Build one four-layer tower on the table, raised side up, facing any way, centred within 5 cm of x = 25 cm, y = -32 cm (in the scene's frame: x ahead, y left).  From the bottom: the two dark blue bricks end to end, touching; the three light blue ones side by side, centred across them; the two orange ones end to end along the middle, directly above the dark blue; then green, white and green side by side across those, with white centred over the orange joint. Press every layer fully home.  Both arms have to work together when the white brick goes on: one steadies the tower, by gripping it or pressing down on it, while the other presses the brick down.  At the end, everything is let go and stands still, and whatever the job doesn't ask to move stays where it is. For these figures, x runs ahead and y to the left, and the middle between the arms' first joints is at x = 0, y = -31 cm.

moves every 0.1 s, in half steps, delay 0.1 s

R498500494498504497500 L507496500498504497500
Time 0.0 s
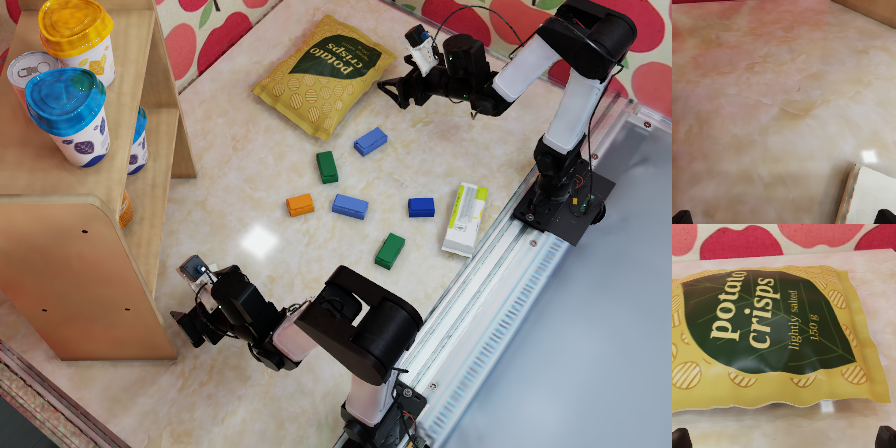C558 R534775511425536555560504580094 L443782386430548553562502579094

R495500486496506495500 L517492500496508495500
R491500474493512490500 L532488499494514492500
R489496468489518488500 L541482502491520492500
R489498461484530482489 L562488499487528485460
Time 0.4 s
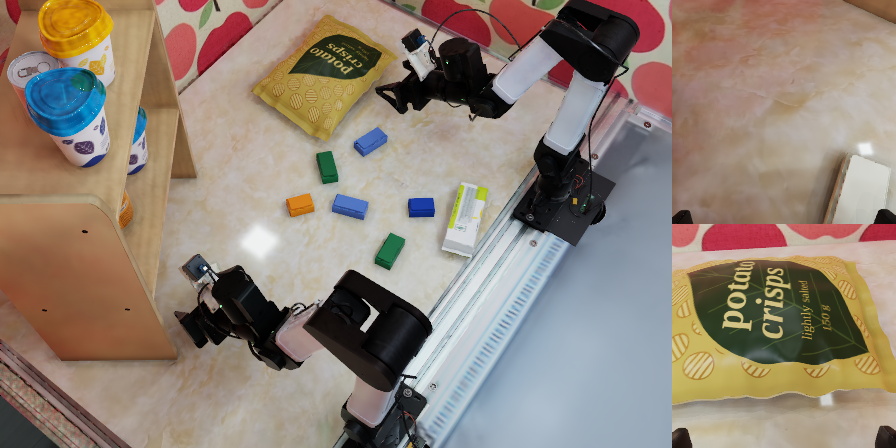C558 R533776508426540555561504579094 L446781385433550555564502577094

R490500455479538478489 L578498498480536480460
R493510450475546473493 L590506498475542476475
R505520449473550470500 L596510499471544474500
R513526451471554467500 L598512498469546475500
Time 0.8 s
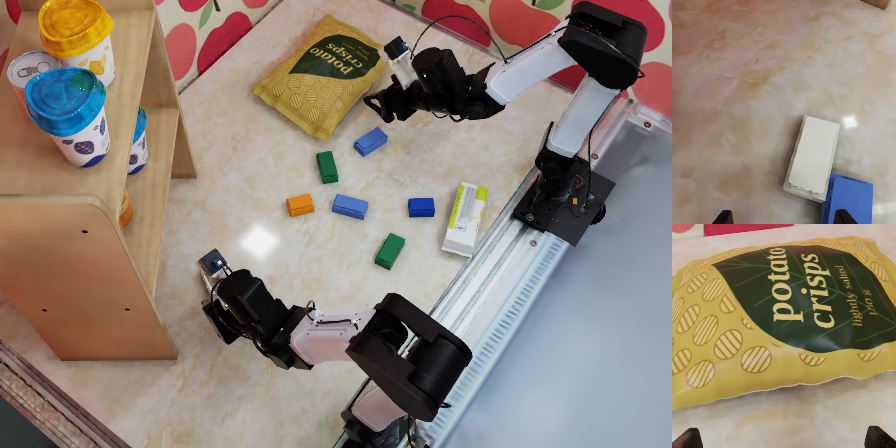C558 R526774497436550558569506572083 L456779384445559559575503567052

R518532450470556465500 L602512497469546475500
R521536447468556466500 L605512495468548476500
R526536444468554466500 L605510495468548476500
R527532443469554468500 L604506493467546479500
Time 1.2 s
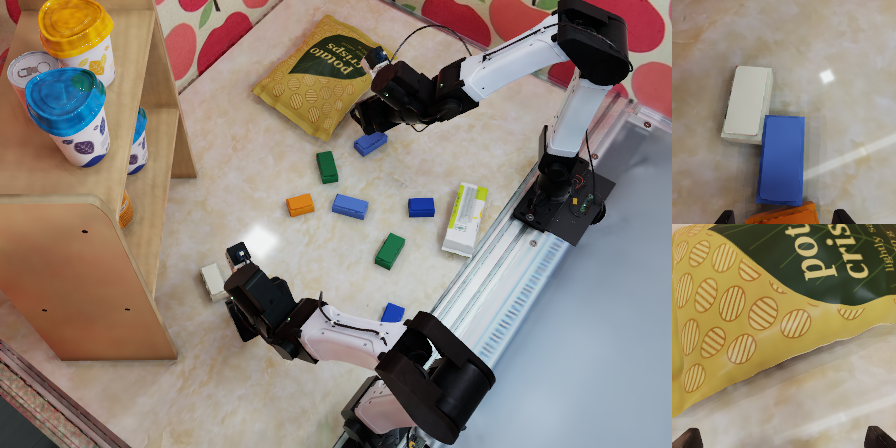C558 R521775487454566559582508556083 L469781384465573559587502549051

R526528441469552468500 L602504490467546482500
R527524438469550471500 L602502487467546485500
R528522437467550472500 L598502485466544488500
R527520433467548475500 L596500482466542490500
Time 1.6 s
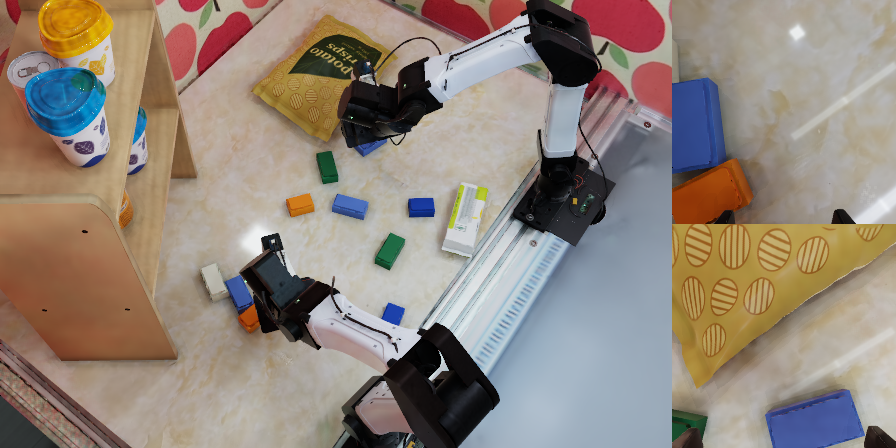C558 R518778476473580554593507536083 L484782384484584552596501527051

R524520428465546476500 L592500480464540494500
R522520425463544477500 L588500478463538497500
R522518425462544478500 L585498477463538497500
R520518423460544480500 L581500475463536500500
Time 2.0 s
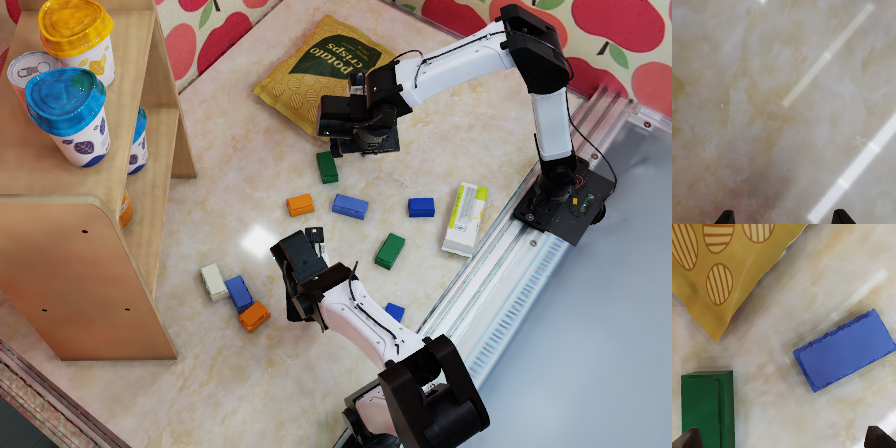C558 R514779466486589542598508516083 L499782383498592540600500504051

R519516421461544481500 L580502474461534501500
R518516420461542481500 L579504472461534504500
R516514421463540483500 L573504474462530506500
R522512442473530483500 L547500476472518506500
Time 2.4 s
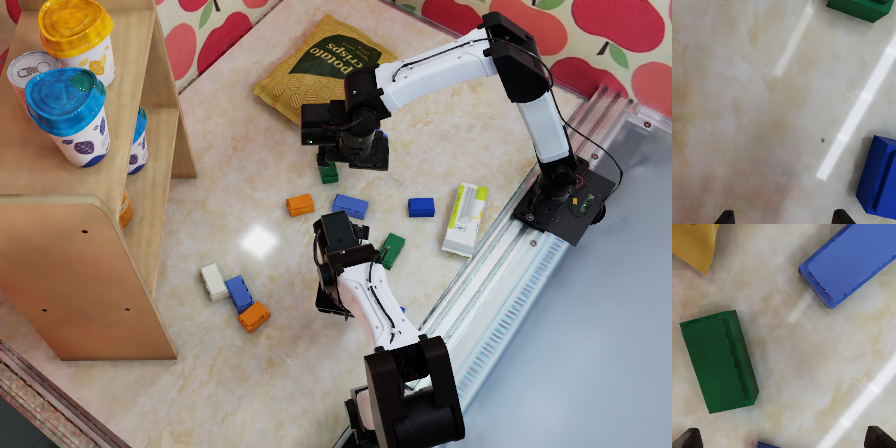C558 R511781454494597525600508495083 L513783382505597523598500480051

R522510449477528485500 L537498480475512506500
R523510453479524485500 L533496481478510507500
R517510455481522487500 L537496486478512507500
R518508464485518489500 L528496484482510506500
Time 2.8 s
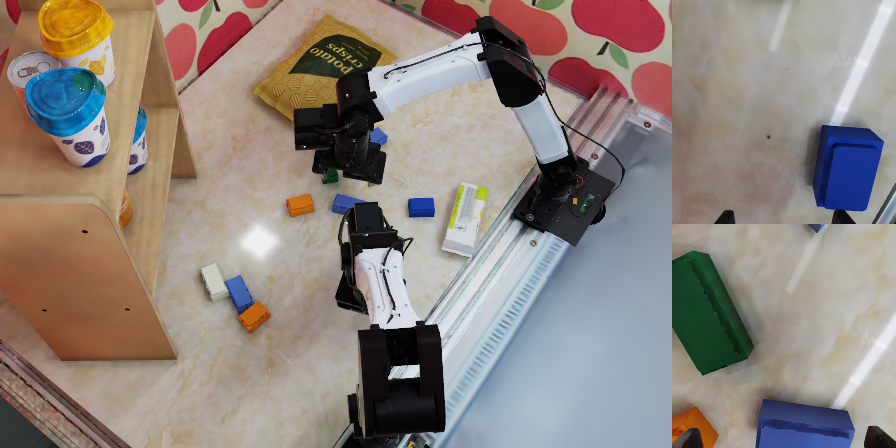C558 R510782447496599512598506482083 L521784380505599512595499469051

R517508470487516489500 L521496485485506506500
R518508474489514488500 L515494487486504505500
R515508477492512489500 L516494488486506505500
R513508478493510490500 L515494489488504507500
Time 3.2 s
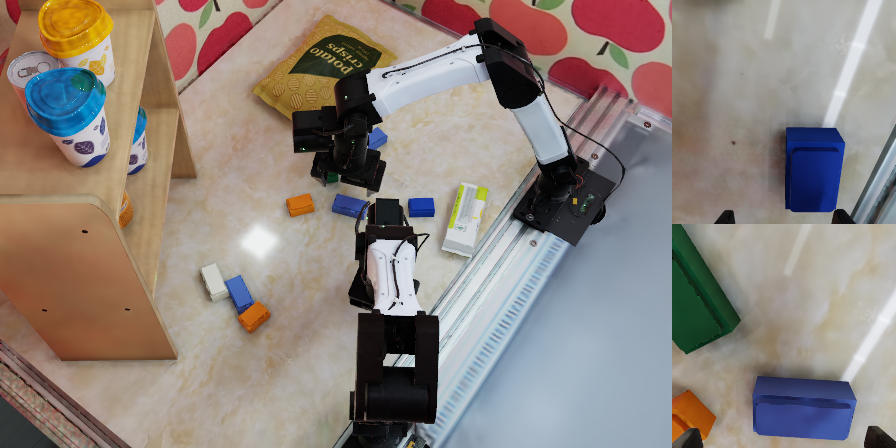C558 R510782443497600505597504474083 L525784379503600506593499463051

R512508479493508490500 L515494489489506505500
R511506477493508490500 L513492488489506505500
R510506480494508492500 L509492488489504505500
R511506485497506492500 L506492491491502504500
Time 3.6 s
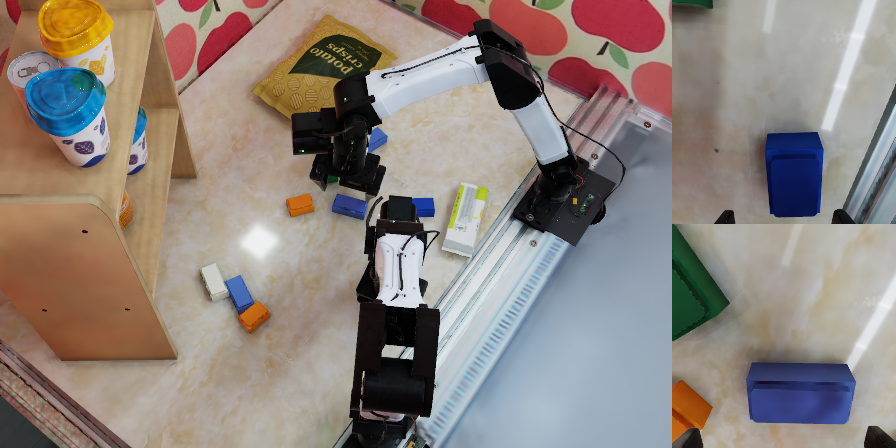C558 R510782440497600501595503470083 L528784379502600503591499459051

R513508491498504491500 L500494490492498503500
R514508495500502490500 L497494490492498503500
R516508498500502490500 L497494490492498503500
R516508498500500490500 L497492490492498503500
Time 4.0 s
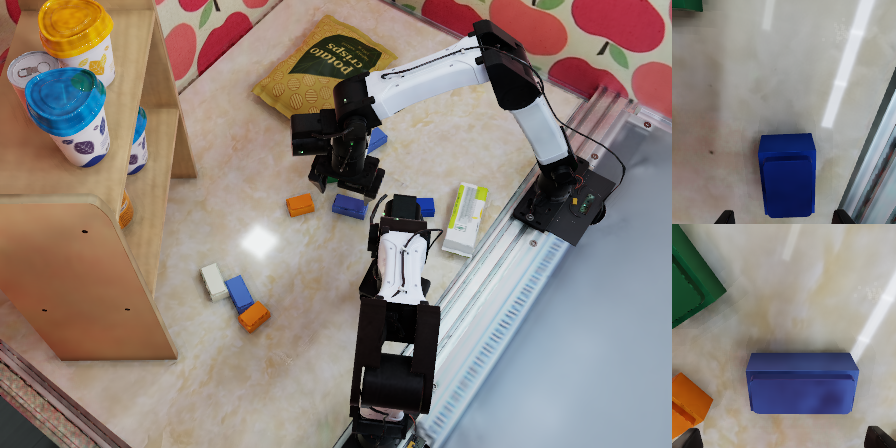C558 R509782439496600499595503468083 L529784379502600502591499458051

R516506498500500490500 L498492491495498504500
R514504499501500492500 L500494493
R512500499502500493500 L500498493
R507498500 L499498496
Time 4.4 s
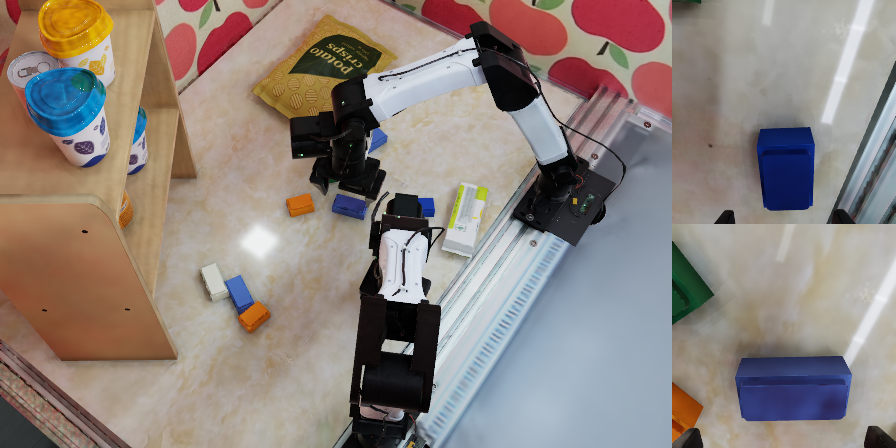C558 R511783438499600499595500468083 L529783378500600500591499459051

R504498502
hold
hold
hold
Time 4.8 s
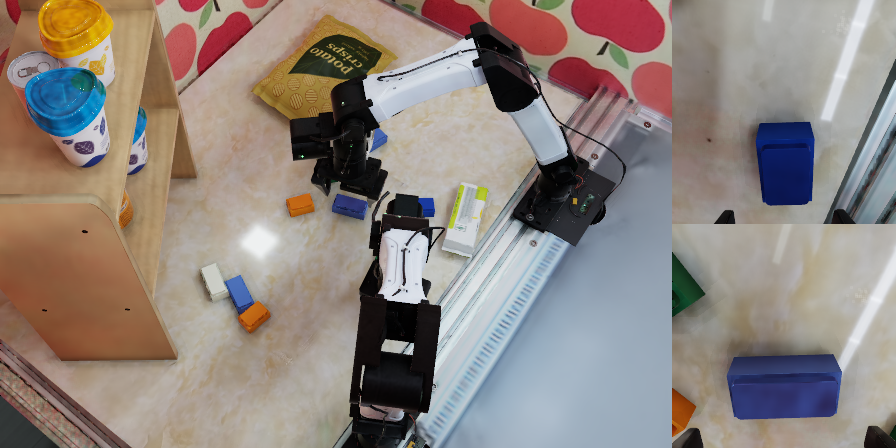C558 R511783438501600499595499468083 L529783378500600499591500459051

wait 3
R501510504500498500500 L501504504500498500500
R504520505500496500500 L503510508500496500500
R504534505 L505520511
R502544503 L505528511500494500500
R500544503 L504532509
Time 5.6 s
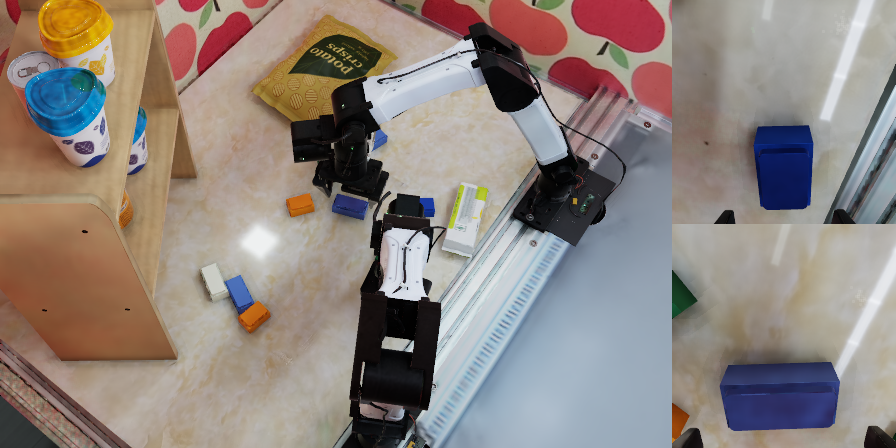C558 R512785438502600500595498468083 L529784378500600498592499460051

R494532502500494503500 L502526503
R494524502498494504500 L500528497
R493518500499496506500 L500530493
R497518500 L498534491
